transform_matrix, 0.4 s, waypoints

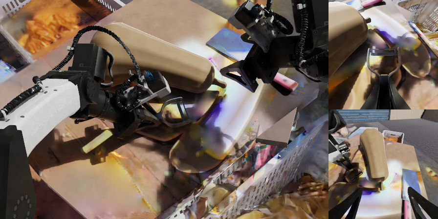R 558 -96 127, 54 71 -45, 81 -58 6, 94. L 495 94 34, 15 -65 -75, -98 -19 -3, 17. Camera 17 2 702, 60 8 -80, -6 -99 -15
right matrix: 0.218 0.814 0.539 0.558 0.396 -0.578 0.713 -0.096 0.892 0.058 -0.448 0.127; gripper: 0.094
left matrix: 0.125 -0.981 0.145 0.495 -0.738 -0.190 -0.647 0.094 0.663 -0.026 -0.748 0.034; gripper: 0.017

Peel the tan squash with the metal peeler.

right matrix: 0.211 0.846 0.490 0.549 0.375 -0.533 0.759 -0.088 0.903 0.023 -0.429 0.126
left matrix: 0.164 -0.981 0.099 0.484 -0.758 -0.190 -0.624 0.101 0.632 0.028 -0.775 0.013; gripper: 0.000
